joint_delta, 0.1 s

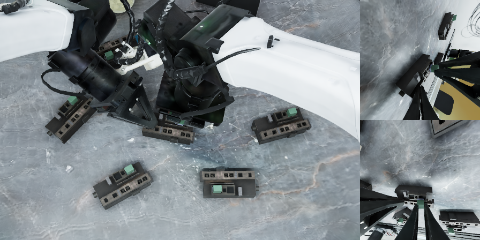R joints 44 113 82 -53 -7 58, 260 -12 54, 0 17 -99, -22 -96 -17, 13. L joints -24 122 75 -53 53 12, 262 44 37, -40 -70 -59, -30 -51 80, 0. Camera -5 -1 701, 37 -1 -93, 0 -100 1

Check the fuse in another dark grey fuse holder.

R497502491483535503492 L498519490510442501500
